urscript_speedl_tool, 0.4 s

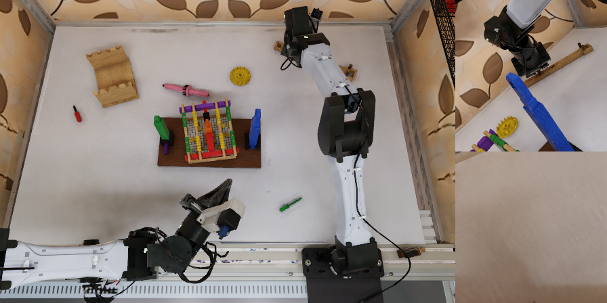R 234 822 624, 28 77 57, 90 0 -44, 27. L -2 628 147, 56 6 83, 70 50 -51, 0. Camera 856, 0 94 33, 100 0 0

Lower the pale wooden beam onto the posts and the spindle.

speedl(in_tool([0.000, 0.001, 0.000, 0.00, 0.01, 0.01]), a=5) # right
rq_move(255) # right
speedl(in_tool([0.000, 0.000, 0.000, 0.00, 0.00, 0.00]), a=5) # left
rq_move(255) # left
